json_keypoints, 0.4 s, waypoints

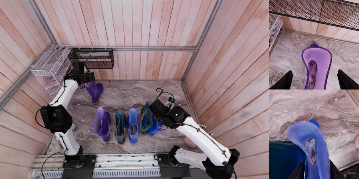R 199 -228 255, 53 -16 -84, -43 -90 -10, 35. L 531 306 262, 73 5 -68, 15 -98 9, 80. Camera -125 -46 900, 64 -1 -77, -1 -100 0
{"right": {"points": [135.6, -209.7, 355.0, 210.6, -203.6, 257.5, 187.3, -252.9, 252.0]}, "left": {"points": [443.1, 300.3, 344.3, 538.2, 257.2, 267.0, 522.8, 355.3, 257.7]}}

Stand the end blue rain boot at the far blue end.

{"right": {"points": [135.6, -209.2, 355.4, 203.1, -219.4, 256.2, 194.5, -237.3, 254.2]}, "left": {"points": [437.0, 300.4, 338.2, 527.3, 250.3, 254.6, 509.7, 362.6, 246.1]}}
